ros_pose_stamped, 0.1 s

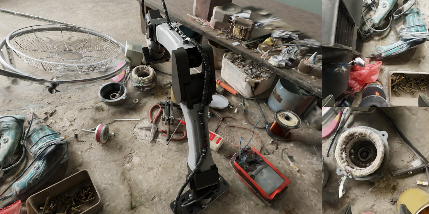R 496 -382 176, 46 -14 -88, -29 -96 0, 53. L 281 277 319, 48 0 -88, 2 -100 1, 93. Camera -117 3 702, 55 -38 -74, -57 -82 0
right_pose: {position: {x: 0.4962, y: -0.3816, z: 0.1762}, orientation: {x: 0.959, y: -0.140, z: 0.242, w: 0.035}}
right_gripper: {position: 0.0529}
left_pose: {position: {x: 0.2810, y: 0.2774, z: 0.3193}, orientation: {x: 0.969, y: 0.010, z: 0.246, w: 0.002}}
left_gripper: {position: 0.0932}

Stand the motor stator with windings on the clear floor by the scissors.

right_pose: {position: {x: 0.5243, y: -0.3977, z: 0.1489}, orientation: {x: 0.957, y: -0.144, z: 0.250, w: 0.035}}
right_gripper: {position: 0.0520}
